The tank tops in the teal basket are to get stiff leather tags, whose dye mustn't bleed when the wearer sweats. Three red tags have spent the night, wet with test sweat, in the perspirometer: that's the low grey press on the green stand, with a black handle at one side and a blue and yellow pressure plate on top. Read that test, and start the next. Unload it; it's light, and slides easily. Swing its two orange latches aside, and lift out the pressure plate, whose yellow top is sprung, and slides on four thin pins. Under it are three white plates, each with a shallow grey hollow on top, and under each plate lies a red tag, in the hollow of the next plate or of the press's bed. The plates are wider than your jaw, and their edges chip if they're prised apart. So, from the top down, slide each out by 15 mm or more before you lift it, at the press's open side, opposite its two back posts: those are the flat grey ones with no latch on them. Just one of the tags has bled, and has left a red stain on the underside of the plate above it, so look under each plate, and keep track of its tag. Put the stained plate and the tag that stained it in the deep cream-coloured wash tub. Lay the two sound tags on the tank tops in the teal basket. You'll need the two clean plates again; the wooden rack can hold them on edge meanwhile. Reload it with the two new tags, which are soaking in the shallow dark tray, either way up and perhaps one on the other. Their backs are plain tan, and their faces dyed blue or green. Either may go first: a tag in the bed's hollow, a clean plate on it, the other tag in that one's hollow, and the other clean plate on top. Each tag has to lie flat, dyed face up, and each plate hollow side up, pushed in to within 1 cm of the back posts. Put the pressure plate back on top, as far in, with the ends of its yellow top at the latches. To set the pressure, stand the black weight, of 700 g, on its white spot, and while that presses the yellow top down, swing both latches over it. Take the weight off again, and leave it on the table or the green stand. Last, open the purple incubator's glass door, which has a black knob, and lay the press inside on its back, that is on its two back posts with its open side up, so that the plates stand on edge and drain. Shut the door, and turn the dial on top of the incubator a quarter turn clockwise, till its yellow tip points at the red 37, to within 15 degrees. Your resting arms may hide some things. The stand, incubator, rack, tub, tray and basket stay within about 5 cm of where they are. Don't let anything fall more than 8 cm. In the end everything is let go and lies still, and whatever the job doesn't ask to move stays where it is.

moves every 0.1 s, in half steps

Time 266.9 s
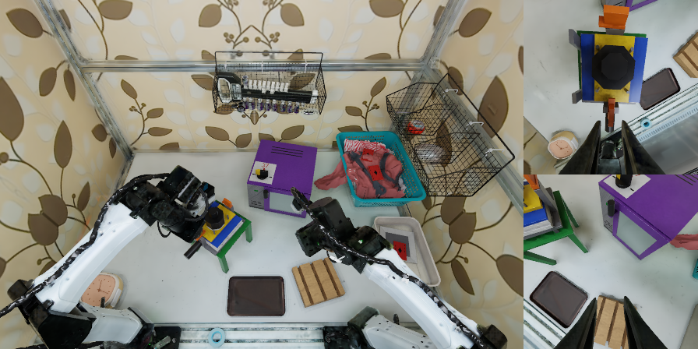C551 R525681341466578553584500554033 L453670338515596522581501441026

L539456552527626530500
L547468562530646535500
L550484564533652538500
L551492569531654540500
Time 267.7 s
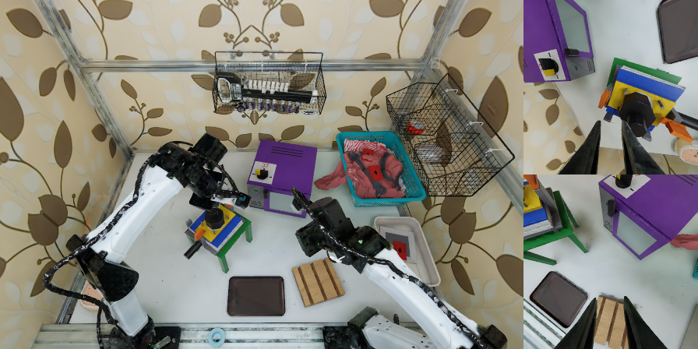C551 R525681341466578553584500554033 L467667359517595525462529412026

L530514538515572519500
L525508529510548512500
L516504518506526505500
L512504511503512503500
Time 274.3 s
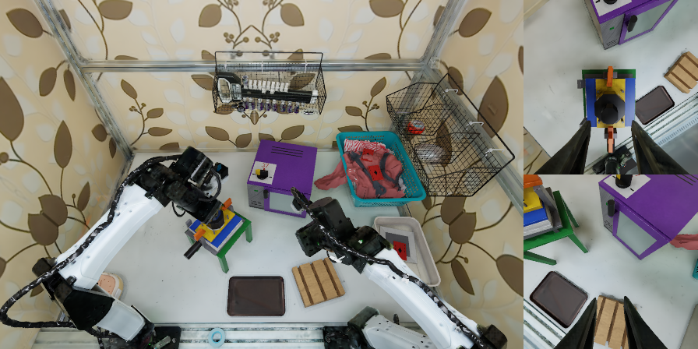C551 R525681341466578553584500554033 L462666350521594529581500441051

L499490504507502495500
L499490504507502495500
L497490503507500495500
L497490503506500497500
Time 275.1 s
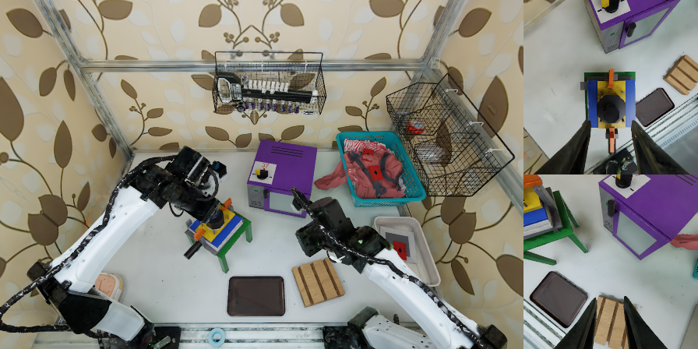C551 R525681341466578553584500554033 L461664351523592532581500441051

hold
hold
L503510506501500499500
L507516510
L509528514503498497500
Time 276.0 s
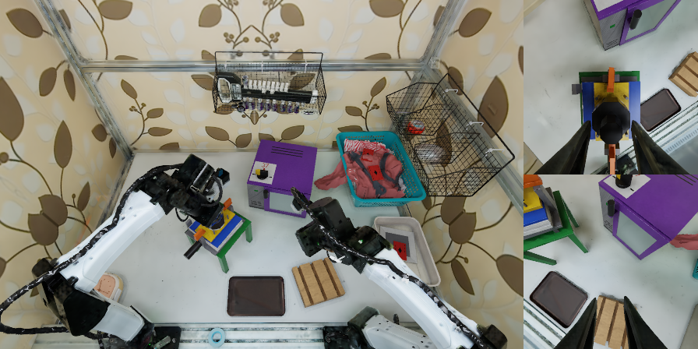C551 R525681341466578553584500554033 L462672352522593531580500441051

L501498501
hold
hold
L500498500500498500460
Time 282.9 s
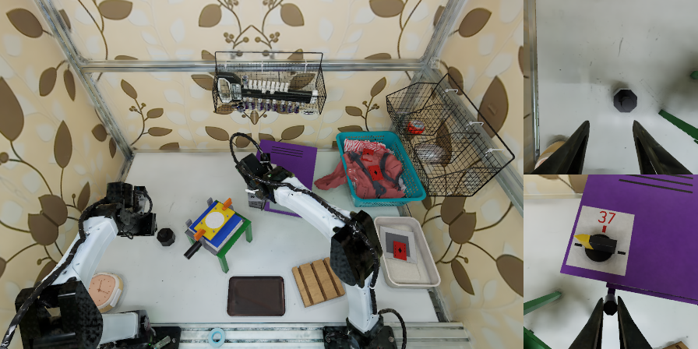C551 R500689383503583556600500496016 L403699356497593537600502504055

R494520489497488500494 L470456483501506496500
R489518479499478501495 L480462495504504496500
R488518445499460501504 L496472502506504497500
R490516413496444499500 L503478506506504497500
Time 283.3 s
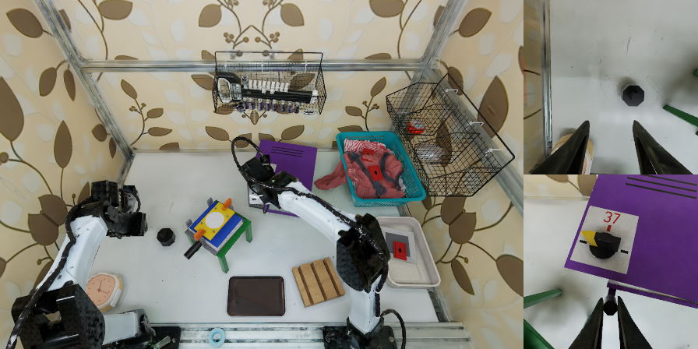C551 R500689381496580559600501506016 L398696354497593536600502504055

R505518382491432498500 L507482504506504497500
R517520372490426493500 L507482507506504497500
R537522371488424492500 L507482507507504495500
R551524373490424491500 L506482508507504495500
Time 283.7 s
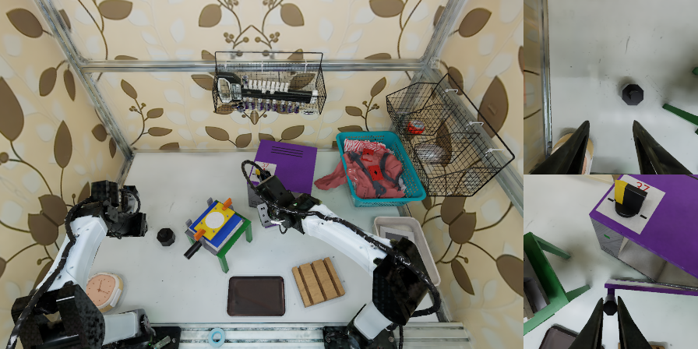C551 R503689363477580555593501537016 L398695354498593536600501503055

R565526378488420489500 L505482507506502497500
R575526382488418489500 L503486506
R586528391488416489500 L503494503
R596528395488416489500
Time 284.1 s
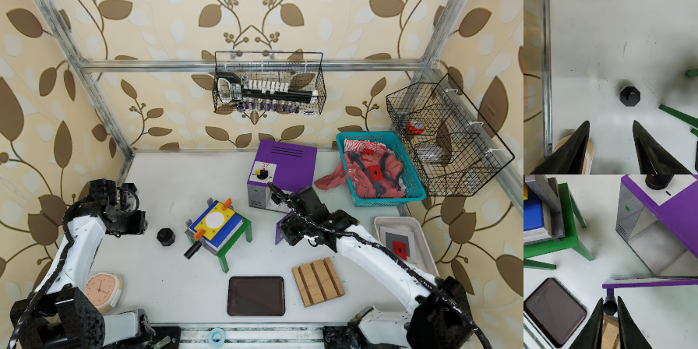C551 R515689350459580543573501568016 L399693354499592539600500502055

R605526412490420491500
R610524424493426490500
R602524447494442492500
R592522468495456490500
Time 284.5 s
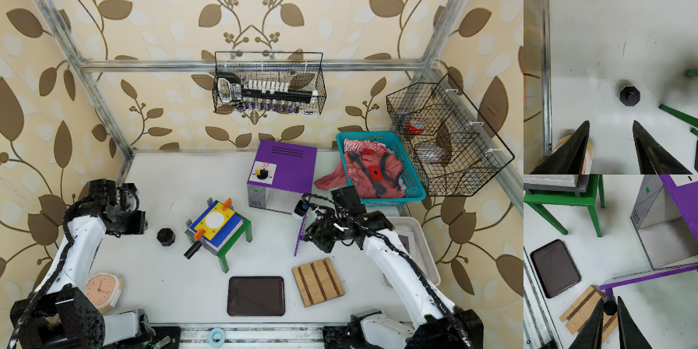C551 R531689343448580529549501587016 L399693354499592539600500502055

R569522481495472490500
R551520492495482490500
R534518496495492490500
R525520499494500489500
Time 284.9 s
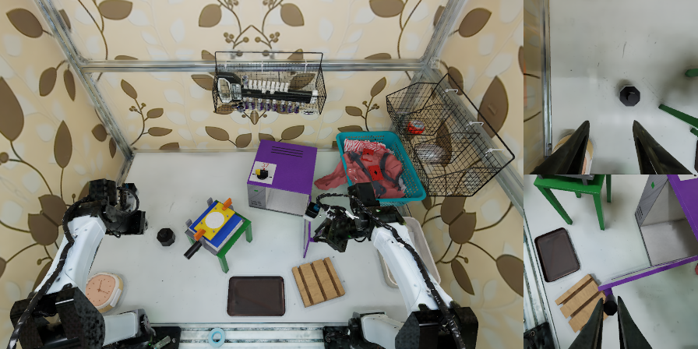C551 R537689342445580524541501591016 L399693354499592539600500502055

R521522500494504489500
R520520499494506489500
R520522499494506489500
R520520499494506489500
R520522499494506489500
R520520499494504489500
R520520499494506489500
R520520499494506489500
R520520499494506489500
R520520499494506489500
R520520499494506489500
R520520499494506489500
R520520499494506489500
R525518496494498489500
R532516494494492489500
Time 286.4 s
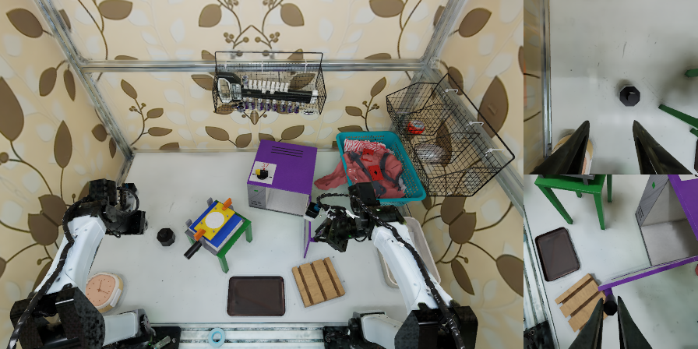C551 R537689342445580523540501592016 L399693354499592539600500502055

R542510495494488489500
R548506498495486490500
R544506502495492490500
R536504506497496492500
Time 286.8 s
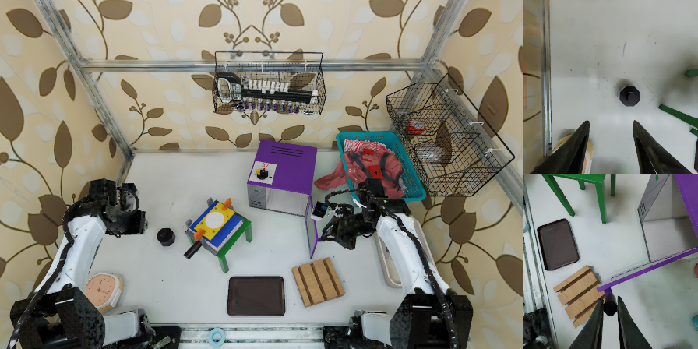C551 R543689343445581518534502594016 L399693354499592539600500502055

R523502505498500493520
R516502506498502493520
R509498502500502497513
R499490499
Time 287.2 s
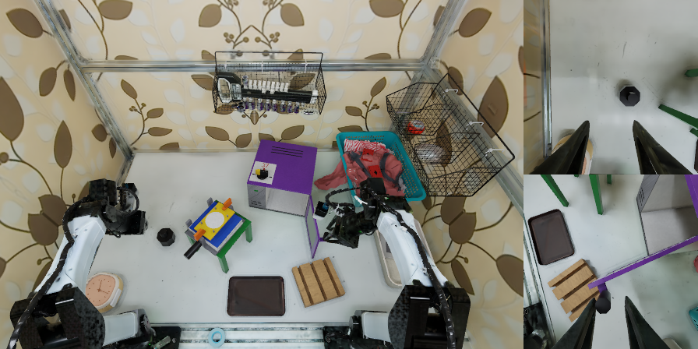C551 R546691344449584518536502593035 L399693354499592539600500502055

R500474489499504504500
R502464480495508506500
R496434483495532514500
R488408486497554524500
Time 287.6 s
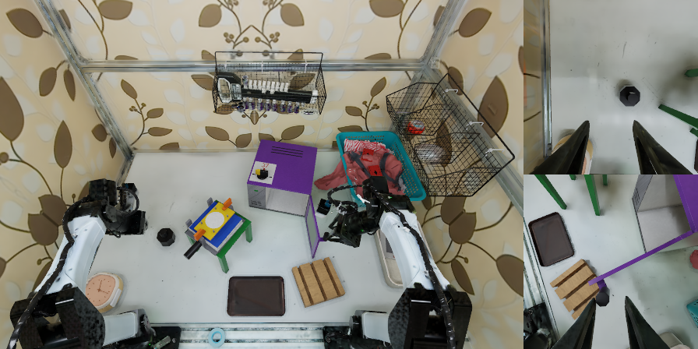C551 R547687344450584521542502591036 L399693354499592539600500502055

R460398493502576540500
R435400500504590555500
R408422494504586566500
R399444489502582572500
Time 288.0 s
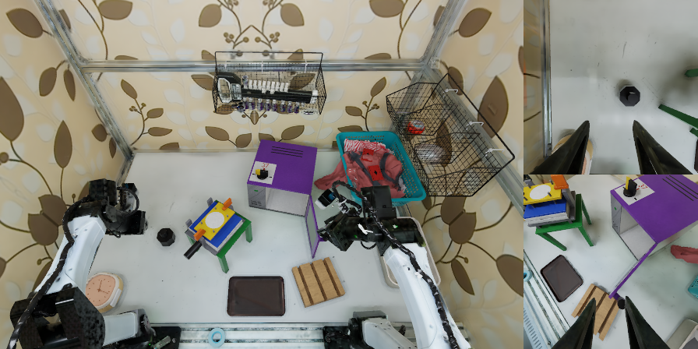C551 R537675341446572545571509570036 L399693354499592539600500502055

R400462490502574575506
R401466496503572579506
R405470500502568581500
R407466504502568583500
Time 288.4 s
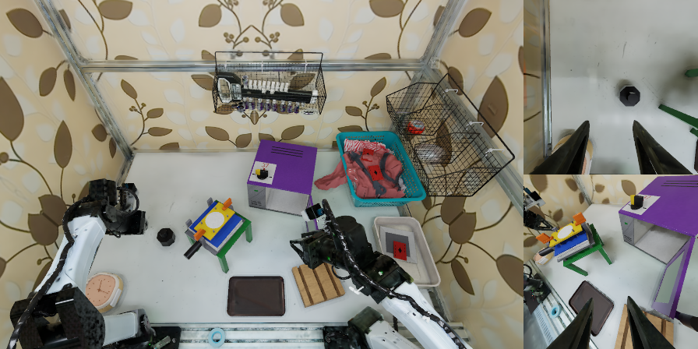C551 R518677333439555557579533552041 L399693354499592539600500502055

R411460505501568588500
R414460502498570591500
R419456496497572592500
R423456492496572594500
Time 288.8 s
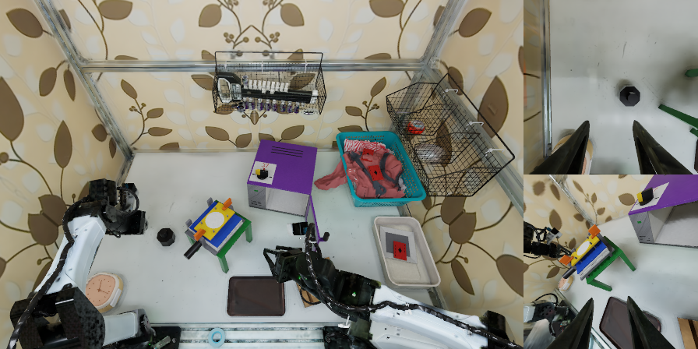C551 R500679327438539568574558534041 L399693354499592539600500502055

R427458485498572593505
R433460479499574596505
R434462475500570595500
R435464473500568592500
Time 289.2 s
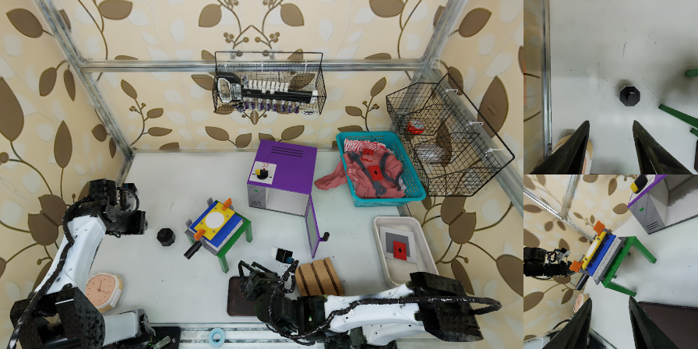C551 R485684319450524583562577516046 L399693354499592539600500502055

R428452481502566599500
R423454486500562600500
R424474506497558601500
R426486522494554598500
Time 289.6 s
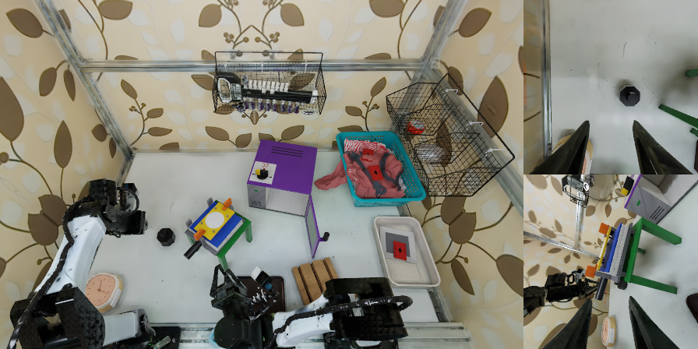C551 R470685317466508594537593505046 L399693354499592539600500502055

R429492536495544585500
R433498547496534570500
R455494543496522543500
R472494531498510520500
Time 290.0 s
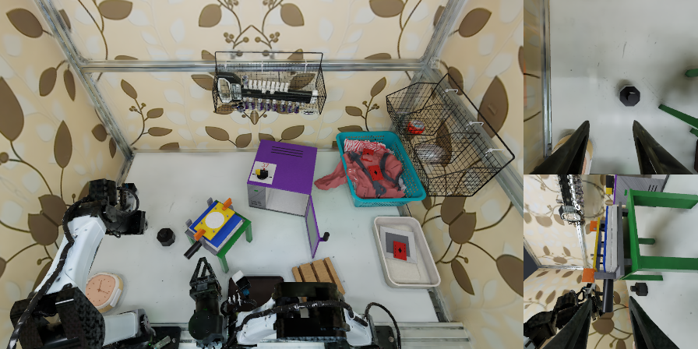C551 R457687324484501599503600500046 L399693354499592539600500502055

R488490513500504508500
R492496503
R493500499
R496498499
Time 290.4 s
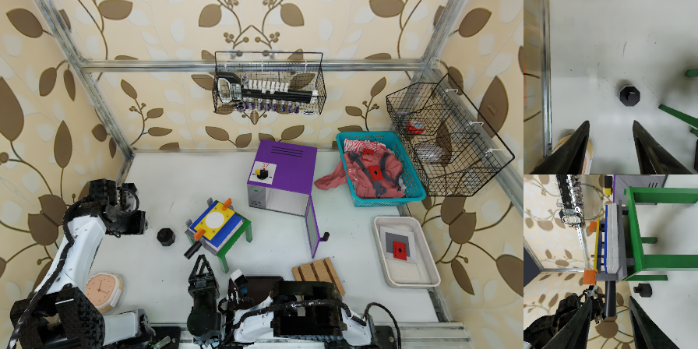C551 R456686325485500599501600500046 L399693354499592538600500502055

R496496499
R496496499
R496498499
hold
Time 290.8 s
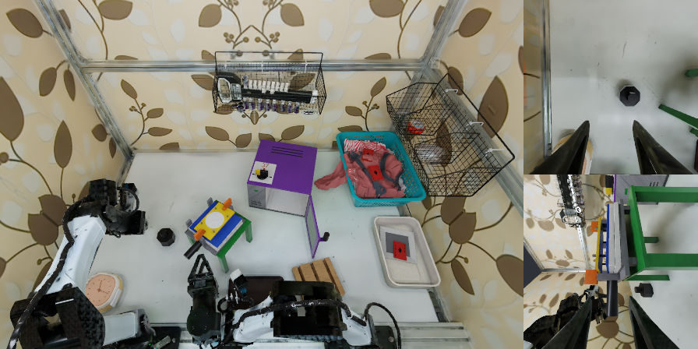C551 R456686325485500599501600500046 L399693354499592538600500502055

hold
hold
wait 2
R491502510
R482504519499502499500
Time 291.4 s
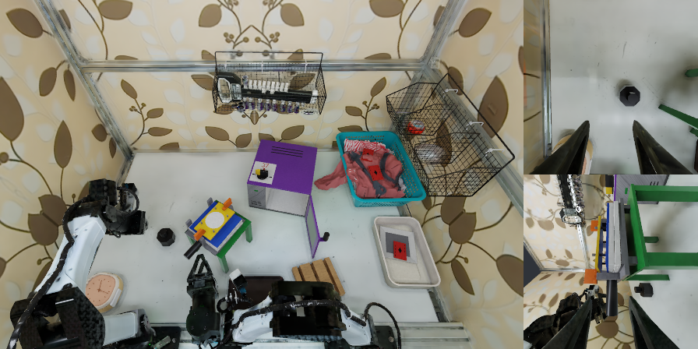C551 R455686325485500599501600500046 L399693354499592538600500502055

R472504534500504497500
R469508545498506496500
R465512550498506496500
R464512548498504496500
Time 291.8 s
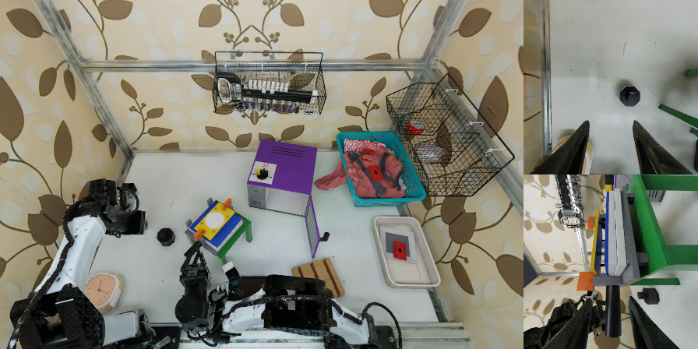C551 R450686332491500600501600500046 L399693354499592538600500502055

R468510538
R476508529500500500500
R485506516
R490506507
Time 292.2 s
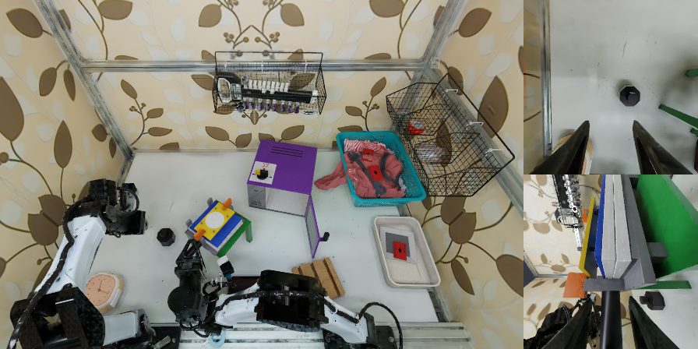C551 R447687336493500600501600500046 L399693354499592538600500502055

R494502503
R496502502
R496502502
R494502500
R496502502
hold
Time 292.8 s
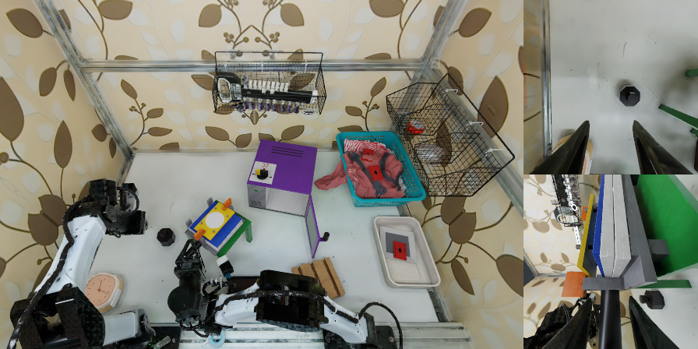C551 R447687336491500600501600500046 L399693354499592538600500502055

R500502503500498500483
R502502504500500500483
R505502507500500500490
R507500510
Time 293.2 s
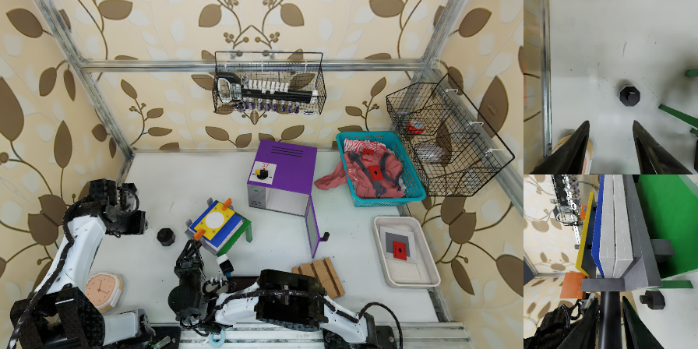C551 R446687337491500600501600500029 L399693354499592538600500502055

R509502511
R512502511
R512502505
R511500502
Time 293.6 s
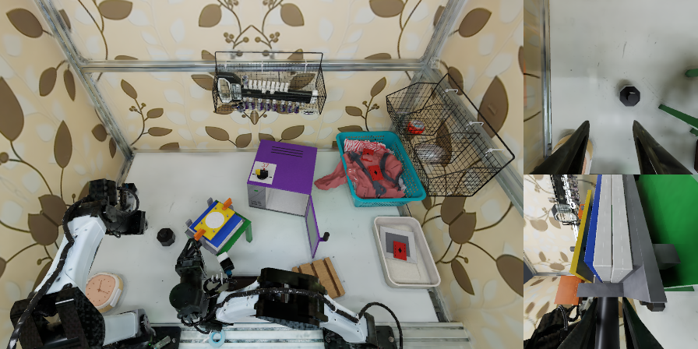C551 R447687338490500600501600500029 L399693354499592538600500502055

R511498502500502500472
R511496502499502501472
R513502504498504496481
R511502502498504496481
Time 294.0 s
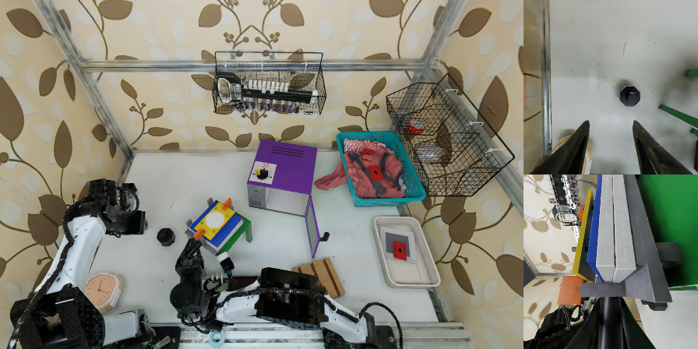C551 R446687338490500599499600500020 L399693354499592538600500502055

R511502502498502496481
R511502502
R509502502
R507494504
